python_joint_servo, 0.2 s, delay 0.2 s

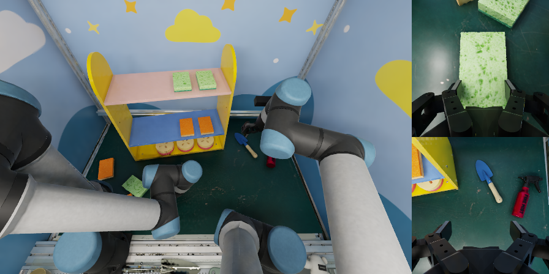R joints -201 -120 127 -114 -84 -20, 380 -275 292, 31 1 -95, 0 -100 -1, 85. L joints -255 -86 140 -119 -84 -167, 219 104 21, -1 43 -90, 100 2 0, 58. Camera -49 -58 800, 63 -1 -78, 0 -100 2
right.servo_j([-3.503, -2.092, 2.218, -1.991, -1.459, -0.344])
right.gripper.move(0.085)
left.servo_j([-4.453, -1.504, 2.436, -2.076, -1.467, -2.915])
left.gripper.move(0.058)

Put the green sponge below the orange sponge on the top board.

left.servo_j([-4.449, -1.554, 2.413, -2.002, -1.463, -2.908])
left.gripper.move(0.017)
